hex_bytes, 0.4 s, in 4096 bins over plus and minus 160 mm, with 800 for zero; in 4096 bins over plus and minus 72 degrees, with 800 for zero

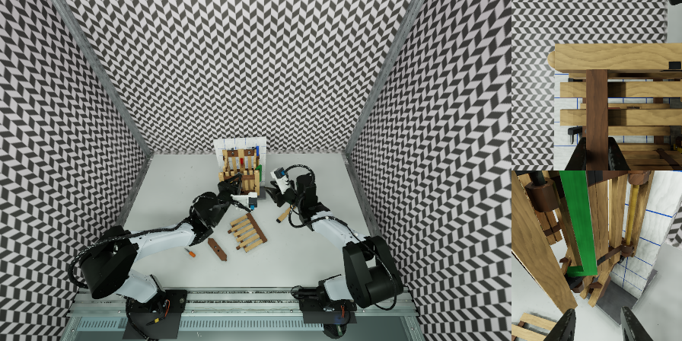R 49 697 488, -69 33 65, 69 4 72, 35. L -70 626 477, 44 -1 90, 0 100 1, 14. Camera 887, -1 77 63, 100 1 0

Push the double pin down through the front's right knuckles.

8088007F98078007FE9B7800800800800800800FFF
